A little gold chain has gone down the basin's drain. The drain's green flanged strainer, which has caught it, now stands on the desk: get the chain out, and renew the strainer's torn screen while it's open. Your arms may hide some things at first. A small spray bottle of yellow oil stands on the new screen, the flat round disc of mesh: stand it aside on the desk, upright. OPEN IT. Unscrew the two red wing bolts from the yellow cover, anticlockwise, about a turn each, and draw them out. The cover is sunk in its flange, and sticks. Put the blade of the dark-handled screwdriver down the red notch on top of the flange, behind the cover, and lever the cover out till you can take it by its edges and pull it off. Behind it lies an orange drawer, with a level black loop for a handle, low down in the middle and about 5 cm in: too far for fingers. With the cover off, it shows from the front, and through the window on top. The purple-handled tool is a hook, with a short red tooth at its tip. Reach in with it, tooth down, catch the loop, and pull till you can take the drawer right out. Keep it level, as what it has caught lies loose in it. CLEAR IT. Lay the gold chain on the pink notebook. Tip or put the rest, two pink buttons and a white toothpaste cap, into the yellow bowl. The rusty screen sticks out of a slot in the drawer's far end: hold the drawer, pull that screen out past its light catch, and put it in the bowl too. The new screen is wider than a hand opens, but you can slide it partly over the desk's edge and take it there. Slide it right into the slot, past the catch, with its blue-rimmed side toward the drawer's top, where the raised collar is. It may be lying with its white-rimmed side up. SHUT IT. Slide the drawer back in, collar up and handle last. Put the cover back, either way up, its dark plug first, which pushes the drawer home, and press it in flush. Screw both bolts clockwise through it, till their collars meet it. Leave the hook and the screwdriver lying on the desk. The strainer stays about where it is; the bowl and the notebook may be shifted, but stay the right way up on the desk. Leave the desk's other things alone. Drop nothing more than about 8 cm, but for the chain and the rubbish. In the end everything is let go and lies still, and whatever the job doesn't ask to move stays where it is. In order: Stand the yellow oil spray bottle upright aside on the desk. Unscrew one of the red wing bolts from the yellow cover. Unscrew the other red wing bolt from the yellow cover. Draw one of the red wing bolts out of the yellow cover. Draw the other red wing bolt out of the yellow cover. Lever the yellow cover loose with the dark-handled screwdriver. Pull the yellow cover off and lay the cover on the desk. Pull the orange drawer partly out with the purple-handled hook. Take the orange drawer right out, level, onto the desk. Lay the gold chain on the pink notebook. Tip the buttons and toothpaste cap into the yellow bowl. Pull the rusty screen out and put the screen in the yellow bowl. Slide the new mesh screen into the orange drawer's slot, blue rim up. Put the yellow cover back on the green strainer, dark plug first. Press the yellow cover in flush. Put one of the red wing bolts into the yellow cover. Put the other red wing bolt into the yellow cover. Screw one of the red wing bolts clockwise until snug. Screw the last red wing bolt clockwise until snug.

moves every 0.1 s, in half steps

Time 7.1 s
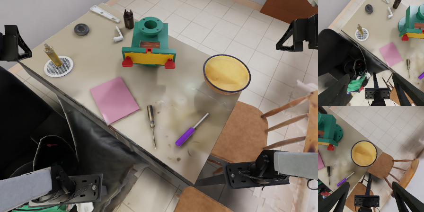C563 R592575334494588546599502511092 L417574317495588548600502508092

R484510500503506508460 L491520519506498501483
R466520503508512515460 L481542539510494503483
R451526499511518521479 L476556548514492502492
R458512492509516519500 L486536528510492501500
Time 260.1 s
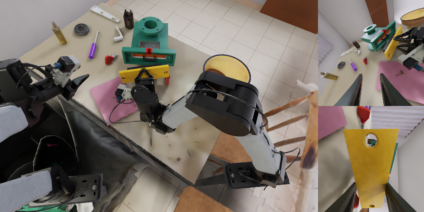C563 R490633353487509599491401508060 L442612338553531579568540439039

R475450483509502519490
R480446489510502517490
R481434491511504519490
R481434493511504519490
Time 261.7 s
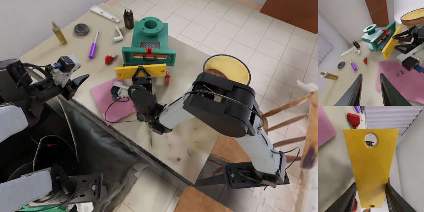C563 R487629353487505599500400505060 L442612338553531579568540439039

R506492515
R506492515
R506492515
R504492514
R501492508
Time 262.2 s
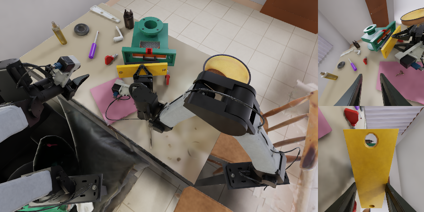C563 R488629355488504599500400504060 L442612338553531579568540439039

R498494502
R498496500
R498496500
hold
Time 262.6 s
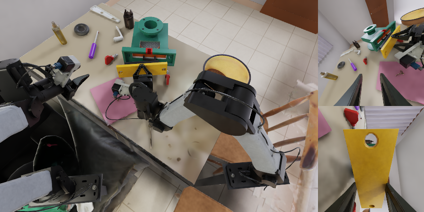C563 R488628355488504599499400504060 L442612338553531579568540439039

R500496500
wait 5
R503494504
R503492508502502502490
R506490513
R506486515503504504490
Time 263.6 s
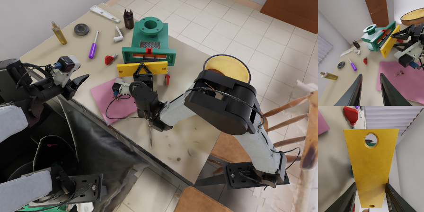C563 R488628356489504599499400504060 L442612338553531579568540439039

R506488511
R501490506
R500492502
R500492502
R500494502
R500494502
R500494502
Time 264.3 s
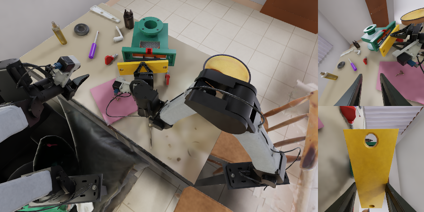C563 R489627357489504599500400504060 L442612338553531579568540439039

R500494502
R500496502
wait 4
R507498505
R514498512500504500490
R521500519
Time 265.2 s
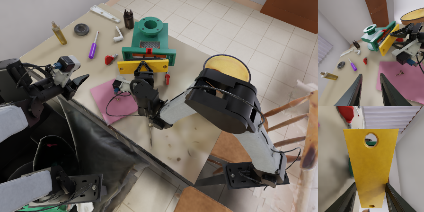C563 R489627358490503599500400503060 L442612338553531579568540439039

R526500525500508500490
R528500524500508500490
R528500524500508500490
R526500525500508500490
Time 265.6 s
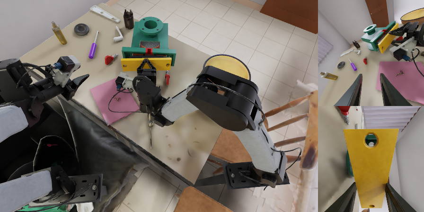C563 R492627361493503600501400503060 L442612338553531579568540439039

R525500523500506498490
R523502521498506498490
R521502519498506498490
R518502514
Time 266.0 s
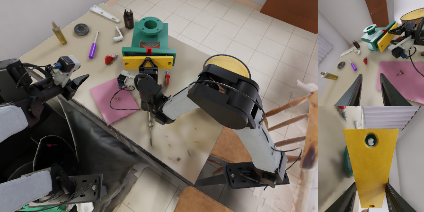C563 R493627363494503600500400503060 L442612338553531579568540439039

R514502510
R513502508
R513502508
R513502508
R514502510502506500490
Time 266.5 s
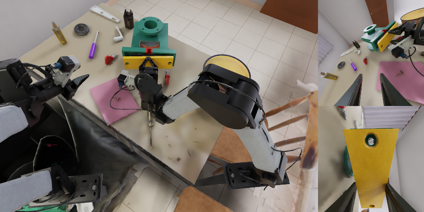C563 R494627363494503600500400503060 L442612338553531579568540439039

R514502514504508499490
R508502517504510499490
R505504522502514500490
R503504522502514500490
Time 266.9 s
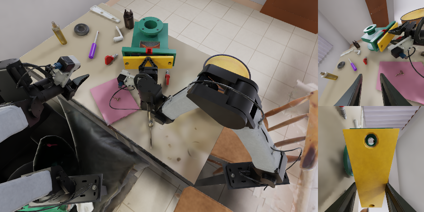C563 R494627363496502600500400502060 L442612338553531579568540439039

R505502522502512500490
R505502520502508500490
R505502520502506500490
R505502520502506500490
R505502520502506500490
R505502520502506500490
R505502520502506500490
R505502520502506500490
R504502518502506500490
R505502520502506500490
R505502520502506500490
R505502520502506500490
R505502520502506500490
R510502515502508500490
R514500510502508498490
R517500508500510498490
R521500503500510498490
R526498500499512496490
R530498498499512496490
R530498498499512496490
R530500498499512496490
R530500498499512496490
R530500498499512496490
R530498498499512496490
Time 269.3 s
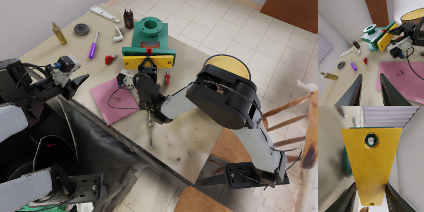C563 R494627363498503600500400502060 L442612338553531579568540439039

R530500498499512496490
R522498497499510496490
R522498497500510498490
R520498499500510498490
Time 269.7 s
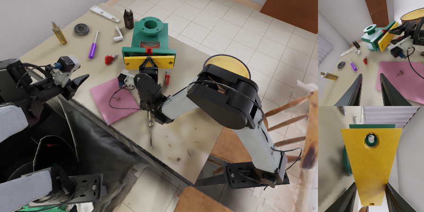C563 R495627363498503600499400503060 L442612338553531579568540439039

R520498499500510498490
R520498499500510498490
R518498499500510498490
R518498501500512500490
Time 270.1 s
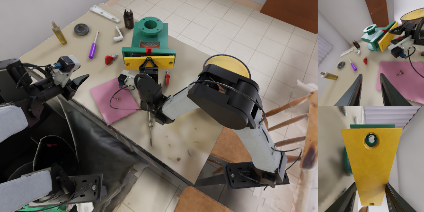C563 R495627363498503600499400503060 L442612338553531579568540439039

R518498501500512500490
R518498501500512500490
R518498501500512500490
R518498501500512500490
R518498501500512500490
R518498501500512500490
R518500510502514500490
R517502518504516501490
R515504522505516503490
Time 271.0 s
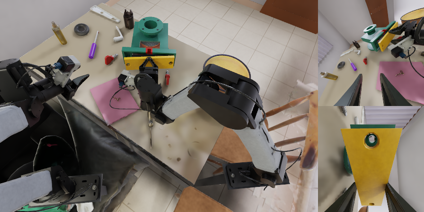C563 R495627363498503600499400503060 L442612338553531579568540439039

R514504528506518503490
R515506532506518503490
R510504529504516499490
R504502526502514498490
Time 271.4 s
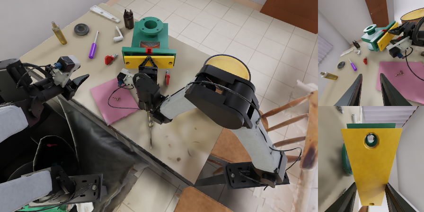C563 R494627364501502600500400502060 L442612338553531579568540439039

R504502526502514498490
R505502523502512500490
R505502523502508500490
R505502522502508500490
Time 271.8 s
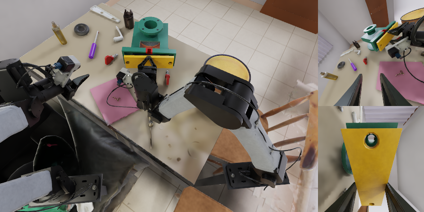C563 R494627364503502600499400502060 L442612338553531579568540439039

R505500522502508500490
R505500522502508500490
R505502522502508500490
R505502522502506500490
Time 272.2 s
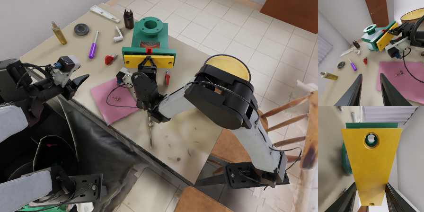C563 R494627364504502600500400502060 L442612338553531579568540439039

R505502522502506500490
R505502522502506500490
R505502522502506500490
R505502522502506500490
R505502522502506500490
R505502522502506500490
R504504526504506499490
R502506532506506499490
R501508534506506499490
R501510538506506497490
R500508542
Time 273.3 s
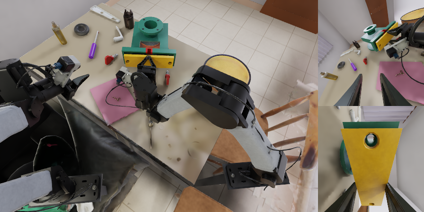C563 R494627365506500600500400500060 L442612338553531579568540439039

R500508542
R501508538
R501508536
R501508534
R501508534
R501508534
R501508534
R501508534
R501508534
R501508534
R501508534
R501508534
R501508534
R501508534
R501508538
R500506542
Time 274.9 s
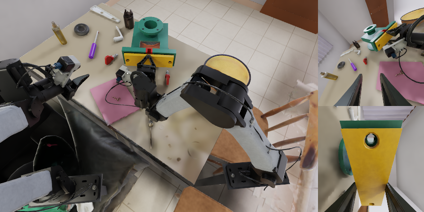C563 R494627366507500600500400500060 L442612338553531579568540439039

R500506546
R501506548
R502506544
R502506540
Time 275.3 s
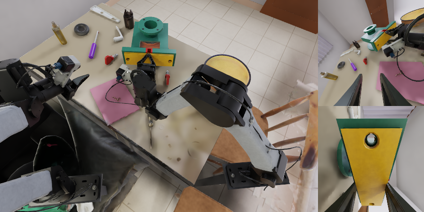C563 R494627368508500600500400500060 L442612338553531579568540439039

R501506538
R501506538
R501506538
R501506538
R501506538
R501506538
R501506538
R501506538
R501504538
R501506538
R501506538
R500502516
R499500494500500500490
R499500494
R501500496
R501500496500500500514
R501502496500500500512
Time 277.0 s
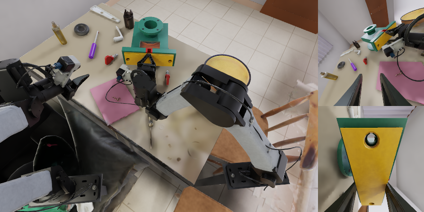C563 R496626368511500599499400500066 L442612338553531579568540439039

R500500498500500500511
R473508498500486500500
R465510499500482500500
R465510499500482500500
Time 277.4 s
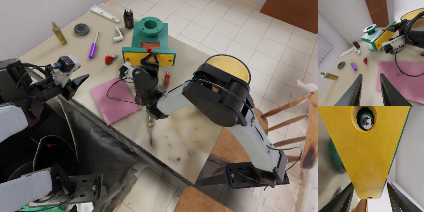C563 R499625368516500599499400500071 L442612338553531579568540439039

R466510472500474500500
R466510446500466500500
R469510450498470498500
R461500463498474498500
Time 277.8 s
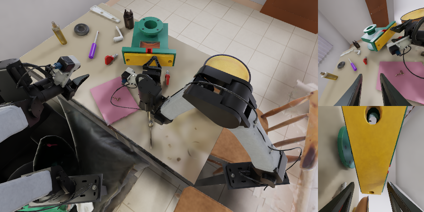C563 R500627363511500599499400500071 L442612338553531579568540439039

R461496479500478502500
R468500486500482500500
R468504486500482500460
R470504486500484500460
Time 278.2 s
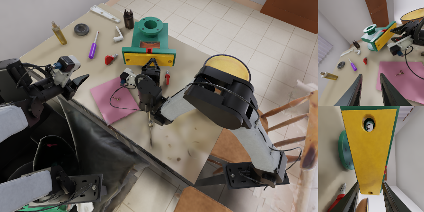C563 R498626363507500600500400500041 L442612338553531579568540439039

R474504487500486500479
R481504491500490500500
R489502495
hold
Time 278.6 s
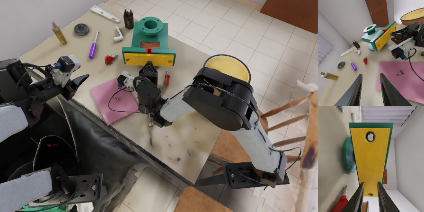C563 R495627361502500600499400500030 L442612338553531579568540439039

hold
hold
R505510522498502498500
R508518539
R507522552497504496500
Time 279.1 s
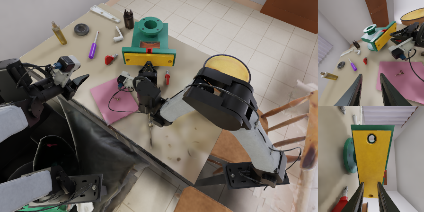C563 R494626362501500600499400500030 L442612338553531579568540439039

R507520553498506498500
R510528545497506496500
R507536535495504497500
R509536535495504497500
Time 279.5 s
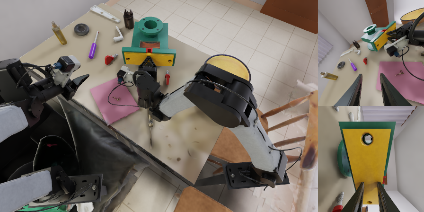C563 R494625366501500600500400500030 L442612338553531579568540439039

R511532539497504496500
R512532541
R513532547497504496500
R514530544497504496500
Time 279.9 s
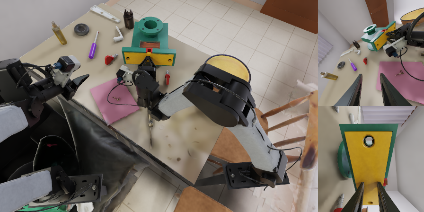C563 R493626368501500600500400500030 L442612338553531579568540439039

R514520540498502498500
R510510531500500500500
R510512531
R510512531
R510512531
R510512531
R510512531
R510512531
R510512531
R510512531
R510512531
R510512531
R510512531
R510512531
R510512531
R516506502500502512500
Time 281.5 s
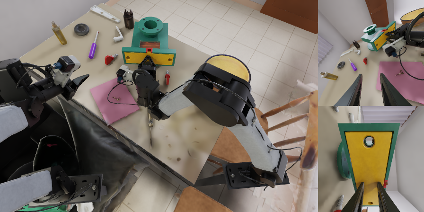C563 R493626368501500600500400500030 L442612338553531579568540439039

R522500473501502524500
R528498454500502530500
R529492447500504540517
R523488444499506553518
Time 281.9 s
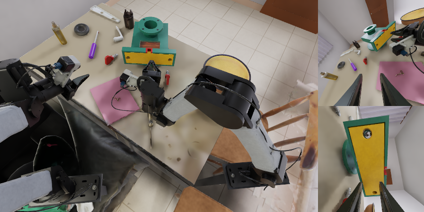C563 R497627361499500600513401500042 L442612338553531579568540439039

R527498464498510557509
R532510483494514559500
R533514493494514555500 L499518524497498492508
R531510494495514553500 L497536549494496485508
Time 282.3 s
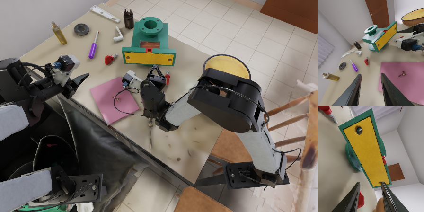C563 R499629357501504600537407503047 L441612340553529580568542440045

R527506494496512547500 L498554559485494478500
R525504494496512545500 L497554565480492473500
R525504492496512543500 L498540573484490472500
R523502491496512543500 L498538573484490472500
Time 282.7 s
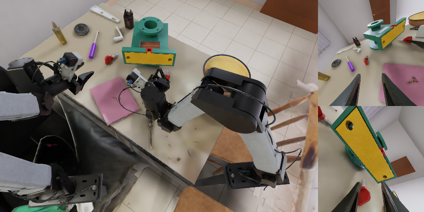C563 R502631356503508600555417505047 L440622350553529580574529440047

R523502489496512543500 L500546573482490472500
R523502489496512545500 L499546577484490470500
R523502489498512543500 L498546573484490472500
R525502488498512545500 L500548573482490472500
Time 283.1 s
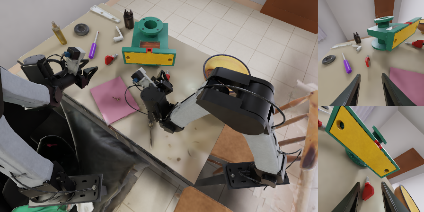C563 R504632354504512599570429506047 L439630362554527580579515441047

R524504487498512543500 L500548575482490472500
R522502487498512541500 L502544572484490474500
R526506484496512545500 L514546569489490479500
R532510481495514549500 L526546567492492485500
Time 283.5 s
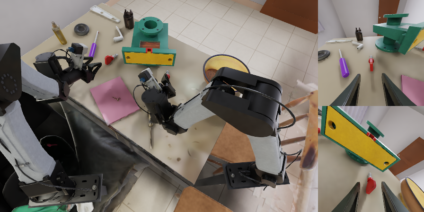C563 R507634351504517599582443506047 L440637372554526580582504443047

R537516479493514553500 L523536547493494491500
R537518477494514555500 L512522527493496493500
R535518475494512557500 L500506514497496496500
R533518475494512557500 L500504512
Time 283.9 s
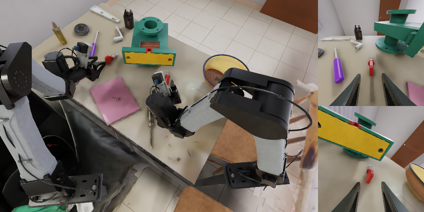C563 R514638347505522597593465504047 L442639376554526580583500444047

R526512480494512559500 L501506510
R518508485494512559500 L501506510
R506504501498510547500 L501506508
R500506512500506532500 L503506504
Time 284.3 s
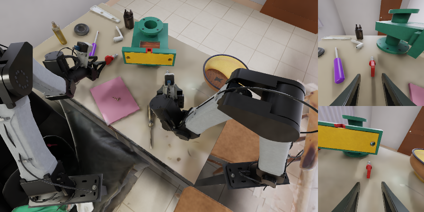C563 R515638345502526597600490500047 L442640377553526581584499445047

R499508520501504520500 L502502502
R501514522499504510500
R506518525499506504500
R506520529498506502500
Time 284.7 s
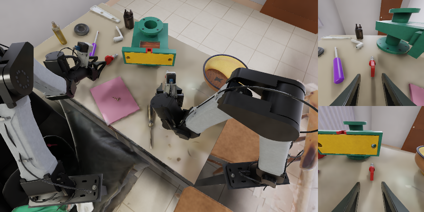C563 R514638346499525597600498501047 L442640377553526581584499445047

R504522532500506502500
R504522530500506500500
R505522523497506496500
R506520517497506496500
